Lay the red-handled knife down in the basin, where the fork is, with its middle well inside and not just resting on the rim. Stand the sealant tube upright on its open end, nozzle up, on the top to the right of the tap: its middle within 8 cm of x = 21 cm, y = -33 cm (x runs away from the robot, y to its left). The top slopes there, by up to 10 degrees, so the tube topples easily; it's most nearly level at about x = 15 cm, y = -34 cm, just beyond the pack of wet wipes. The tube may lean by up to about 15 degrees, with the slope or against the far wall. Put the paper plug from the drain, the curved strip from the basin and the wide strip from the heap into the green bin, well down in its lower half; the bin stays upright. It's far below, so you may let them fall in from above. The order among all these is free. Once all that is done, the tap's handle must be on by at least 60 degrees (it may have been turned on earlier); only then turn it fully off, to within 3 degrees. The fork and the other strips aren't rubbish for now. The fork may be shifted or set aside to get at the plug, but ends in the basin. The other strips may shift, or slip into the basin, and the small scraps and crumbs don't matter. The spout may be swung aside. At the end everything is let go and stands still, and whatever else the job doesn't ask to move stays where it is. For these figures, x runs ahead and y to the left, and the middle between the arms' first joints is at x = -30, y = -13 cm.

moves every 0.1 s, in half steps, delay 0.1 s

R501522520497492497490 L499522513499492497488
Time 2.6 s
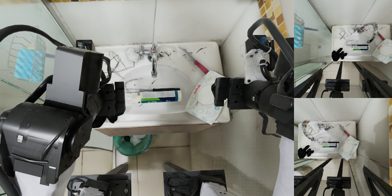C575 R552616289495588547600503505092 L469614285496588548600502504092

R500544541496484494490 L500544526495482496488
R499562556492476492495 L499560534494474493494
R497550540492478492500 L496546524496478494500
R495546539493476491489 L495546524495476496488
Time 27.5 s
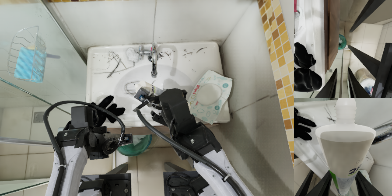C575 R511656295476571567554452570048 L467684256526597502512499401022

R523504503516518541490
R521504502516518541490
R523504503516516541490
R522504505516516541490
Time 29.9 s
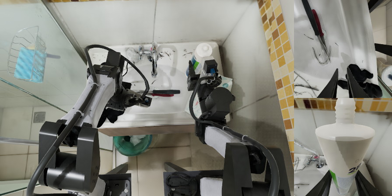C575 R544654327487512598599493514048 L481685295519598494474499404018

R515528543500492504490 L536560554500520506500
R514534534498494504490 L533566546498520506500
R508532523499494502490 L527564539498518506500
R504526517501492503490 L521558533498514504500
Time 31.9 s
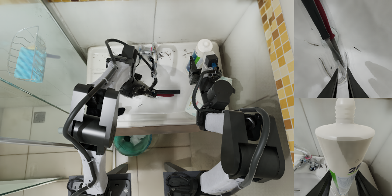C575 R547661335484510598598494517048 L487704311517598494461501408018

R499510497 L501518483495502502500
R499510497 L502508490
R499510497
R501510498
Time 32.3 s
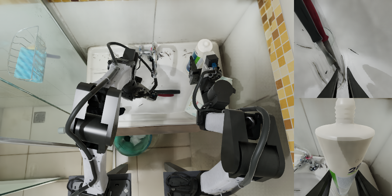C575 R546661335483510598598494517048 L487707308515598491460498408018

R501508498
R499508497
R499508497
R499508497
R501508498
R501506498
R499506497
R501506498
R501506498
R499506497
R501506498
R501506498
R501506498497500501504 L503508497500488500500
R501508498 L506516496500478500500
R501508498498500499528 L506520492497474501500
R499508497498500499528 L502526490496474500500
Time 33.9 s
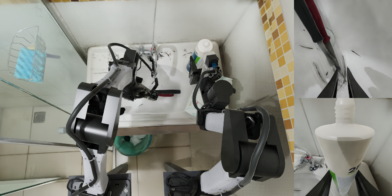C575 R547662335483510598598495517054 L488708309516598494463500407018

R501500498501500498516 L496530488495480502500
R500492500 L495536487495486502500
R500492500 L491534485492490503500
R501492498 L487532484491492505500
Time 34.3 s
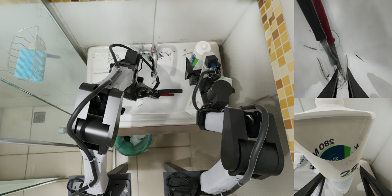C575 R546663335483512598598496517076 L490709309519598496469503405018

R502490486 L485532483491492507500
R504490474 L483532482491492507500
R506484459 L483532482491492507500
R508472456505500498500 L485532483491492507500
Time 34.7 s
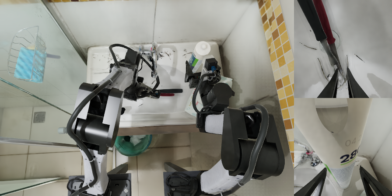C575 R547666331484514598598497517076 L490709309519598496470503405018

R505466441505498498500 L483532482491494507494
R504470428 L483532482492494508494
R491464423494490498500 L484532481491494507492
R479460424486484497500 L483530478489494506493
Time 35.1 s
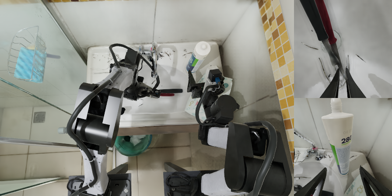C575 R548665321484517597599498517076 L491709310520598498470504405010

R476444443495484496500 L482532475488494508495
R470438447496482494500 L482532475488494508500
R465456438484480496500 L482530475488494508500
R471448445492480494500 L482530475488494508500
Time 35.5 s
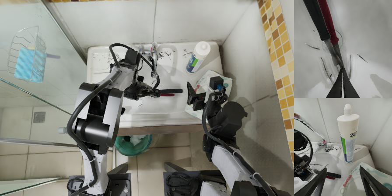C575 R545662309477531592597503524076 L491709311520598499470505405000

R481444477508486492500 L482530475488494508500
R491454501514490493500 L482530475488494508500
R496466509511494494500 L479516483492496508500
R498470510509496495500 L475504487495496507500
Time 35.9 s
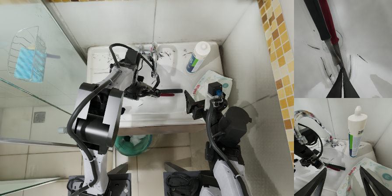C575 R542659303471535589595504529076 L491709311520598499471505404000

R500470511509496495500 L461482484495496507500
R500468511509498495500 L449460481495496507500
R501472509508498497500 L440436484496496505500
R500484504 L445406508506498500500
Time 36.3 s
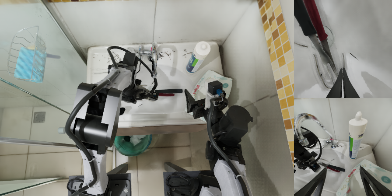C575 R542656303471533590595502530076 L486709305516598491472496404000

R499494502 L454386518514502497500
L458384517514502497500
L471408523514502497500
L478408517517502496500
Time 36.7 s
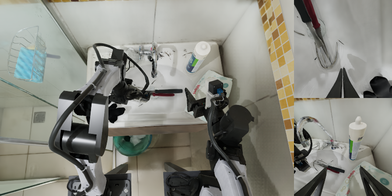C575 R542655304470532590595501531076 L478697301515598487473491404000

L484404508519502497500
L484396502519500497500
L488420504516500498500
L489436495512500498500
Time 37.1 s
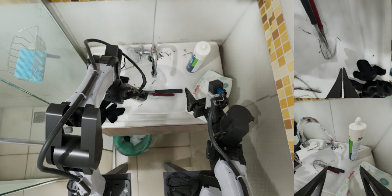C575 R542655304470532590595501531076 L476688300515598490472494404000

L489446489508500497500
L489442489510500498500
L491440496512498496500
L493446497512498496500
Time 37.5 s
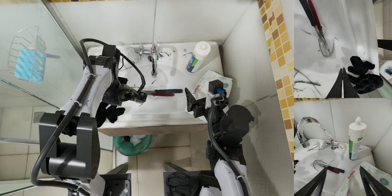C575 R542655304470532590595501531076 L476684297515598489472494404000

L493452497510498498500
L493454497510498498500
L492454499510498498500
L492454499510498498500
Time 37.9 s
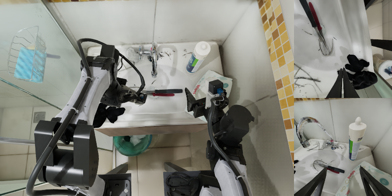C575 R542655304470532590595501531076 L475680295515598490472494404000

L494456500510498498500
L494462504510500498500
L493466506510500498500
L494468508510500498500
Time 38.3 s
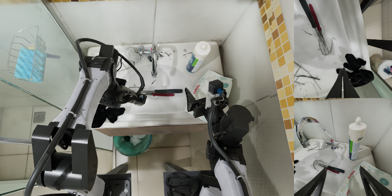C575 R542655304470532590595501531076 L475679294515598489472494404000

L494468508510498498500
L494468508510498498500
L496472509510498498500
L499480508508500497500
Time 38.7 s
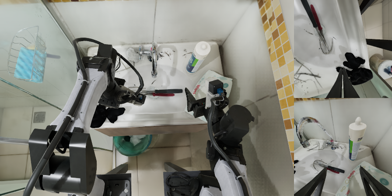C575 R542655304470532590595501531076 L474676294516598492472497404000

L501490507
L502494505
L503496503
L503496503
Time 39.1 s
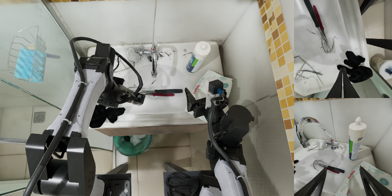C575 R542655304470532590595501531076 L474675295516599493472498404000

L503496503
L502498505
L500498504
L500498504
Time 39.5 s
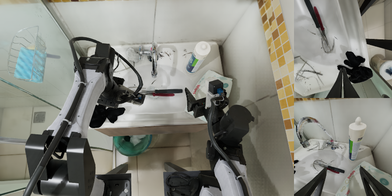C575 R542655304470532590595501531076 L474675295517598493472498404000

hold
hold
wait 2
L514524512500500500511
L529546525500502500511
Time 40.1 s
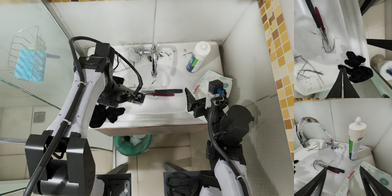C575 R542655304470532590595501531076 L474675295517598494472499404002

L540566529496502500508
L549586522490502502511
L550590521490502502510
L544582518490500502505
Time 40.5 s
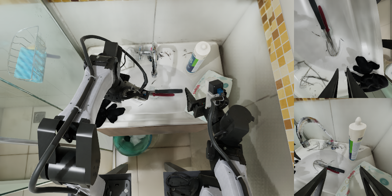C575 R542655304470532590595501531076 L479683302517598497470502405019

L537580511490498502500
L530576501493498501500
L526570494491498501500
L518558483488498502500
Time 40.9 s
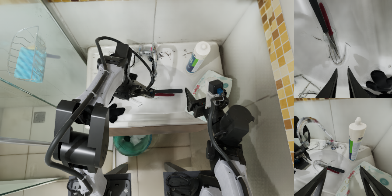C575 R542655304470532590595501531076 L485693307517598498469504405021

L514558476486498503500
L513556475488500504500
L513556473488500504500
L510556470488500504500
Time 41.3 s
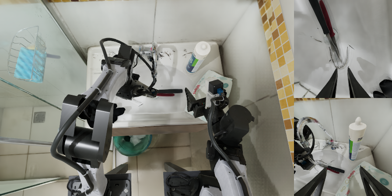C575 R542655304470532590595501531076 L486696308518598498469504405021

L507556466488498504500
L506556464485498505500
L505556461485500505500
L505554461485500505500
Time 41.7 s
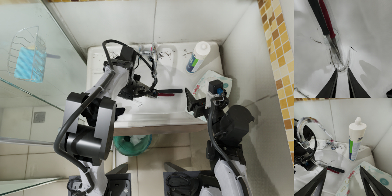C575 R542655304470532590595501531076 L487699308518598499469505405021

L504546463485500505500
L502542464485500505500
L502540464486500503500
L501538466486500503500
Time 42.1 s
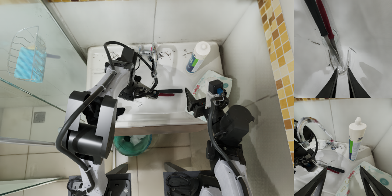C575 R542655304470532590595501531076 L488700308518598498469504405021

L501538466488500504500
L503530471490500504500
L502516484493498501500
L500506496
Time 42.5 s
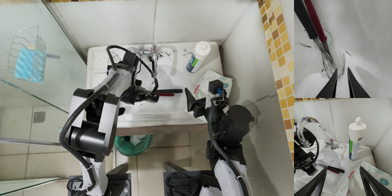C575 R542655304470532590595501531076 L488704304516598493469499405021

L496502498
hold
hold
L497514497
L497526497
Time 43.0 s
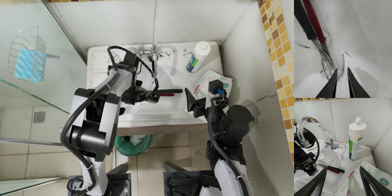C575 R542655304470532590595501531076 L488705304516598493469498405021

L498528495
L498526495
L498520499
L499518502
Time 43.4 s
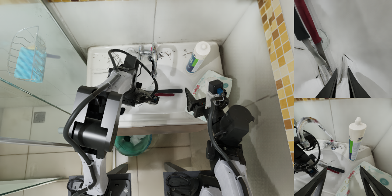C575 R542655304470532590595501531076 L488710303516598493470498405021

L498516499
L498516499
L498516499
L498516499
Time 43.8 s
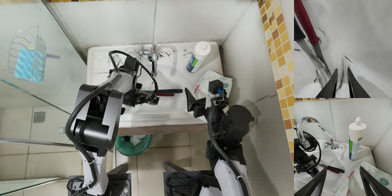C575 R542655304470532590595501531076 L488712303517598493470499405021

L497514497
L496514494
L494514493
L494514493
L494514493
L494514493
L494512493
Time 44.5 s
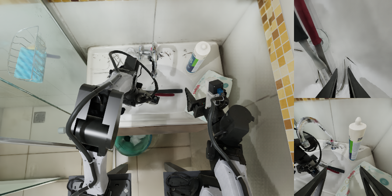C575 R542655304470532590595501531076 L489712304518598494470500405021

L493512491
L493512491
L493512491
L493512491
L493512491
L493512491
L493512491498502506494
L495512491498502506494
L492510492498500504490
L492508492498500504491
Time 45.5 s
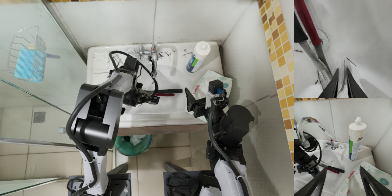C575 R542655304470532590595501531076 L489712304519598494470500405014

L492508494498500506494
L490506498500500506495
L489506500500500506500
L489506500500500506500
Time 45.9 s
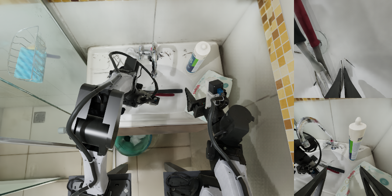C575 R542655304470532590595501531076 L489713303519598493470499405004

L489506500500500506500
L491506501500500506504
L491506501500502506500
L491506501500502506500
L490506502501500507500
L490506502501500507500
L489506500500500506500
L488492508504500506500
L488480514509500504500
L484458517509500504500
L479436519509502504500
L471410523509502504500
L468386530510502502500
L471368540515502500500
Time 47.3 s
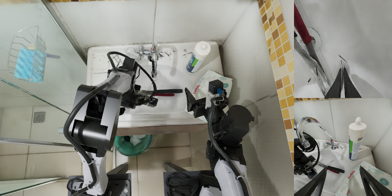C575 R542655304470532590595501531076 L484709298515598485470489405004

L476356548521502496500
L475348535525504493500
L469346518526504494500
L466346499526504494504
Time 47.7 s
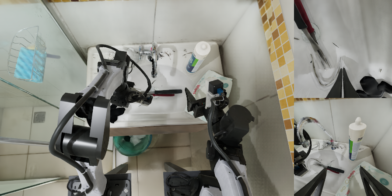C575 R542655304470532590595501531076 L479693297514598483471488405000

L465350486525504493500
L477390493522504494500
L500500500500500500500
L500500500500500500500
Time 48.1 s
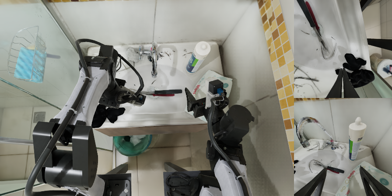C575 R542655304470532590595501531076 L474680294514598487471492405000

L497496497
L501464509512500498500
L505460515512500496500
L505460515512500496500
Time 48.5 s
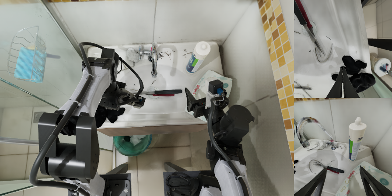C575 R542655304470532590595501531076 L473685292512598482471486405000

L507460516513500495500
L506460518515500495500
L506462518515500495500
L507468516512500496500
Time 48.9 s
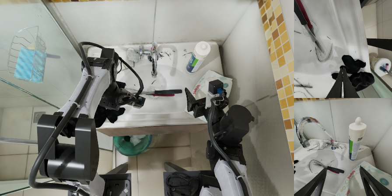C575 R542655304470532590595501531076 L473682293513598485471489405000

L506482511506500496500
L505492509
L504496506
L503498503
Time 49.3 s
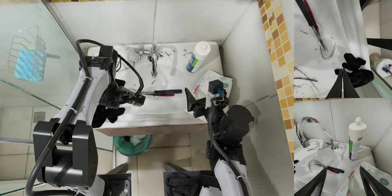C575 R542655304470532590595501531076 L474680294514598487471491405000

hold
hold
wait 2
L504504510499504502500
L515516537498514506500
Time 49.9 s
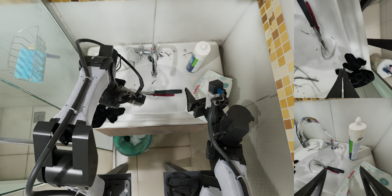C575 R542655304470532590595501531076 L474680294515598488471492405000

L524532557494524508500
L524548547491526511500
L511542520491518511500
L499526502494510508500
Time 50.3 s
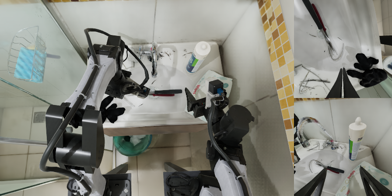C575 R542655304470532590595501531076 L478682303512598486462491408000

L494518498495506507500
L495518496495504507500
L495518496495504507500
L496520494493504506500
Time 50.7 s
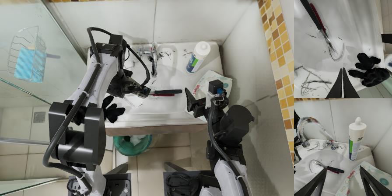C575 R542655304470532590595501531076 L478682304511598486461491408000

L498518495494502504500
L500512496
L499504497
L500502500
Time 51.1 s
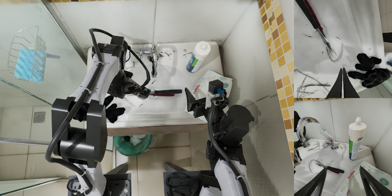C575 R542655304470532590595501531076 L478684303509598484460489409000

hold
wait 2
L505526509499512508514
L508546516497522514513
L507546514497524514509
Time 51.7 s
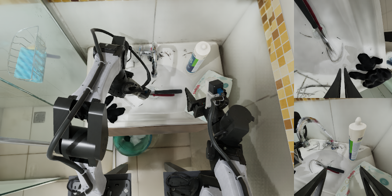C575 R542655304470532590595501531076 L479687304505598482457486411013

L501542513497522512513
L499530519500520511513
L499530519501518509506
L500528515501516509500
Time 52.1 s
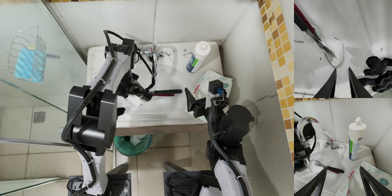C575 R542655304470532590595501531076 L479694305498598479449481416026

L499522513501512507500
L496516509500508504500
L496516505498506504500
L497516501
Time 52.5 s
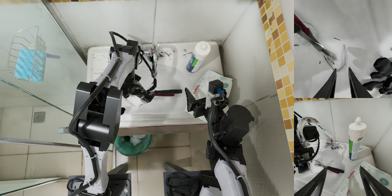C575 R542655304470532590595501531076 L480697306494597478445478419026

L496518498497502503500
L497516497
L498512499
L498506499
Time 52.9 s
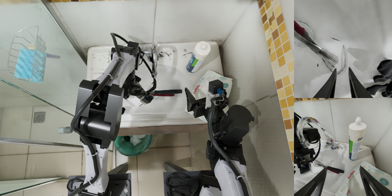C575 R542655304470532590595501531076 L479700305492597476444476420026

L499504502
L499504502
L499504502
L500504500
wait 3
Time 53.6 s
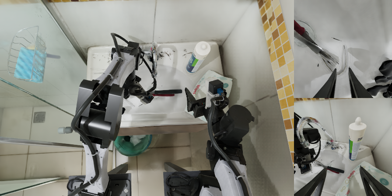C575 R542655304470532590595501531076 L479700306492597477444476420026

L497502497
L499502497
L499502497
L499502497
L498512490496500500500
L497524486493500501500
L494530482491500501500
L495530481490500502500
L496520483493500501500
L497516486
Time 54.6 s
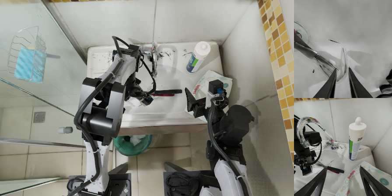C575 R542655304470532590595501531076 L479705304491596473444473422026

L496516488495500502500
L497516486493500501500
L497516486493500501500
L496514488493500501500
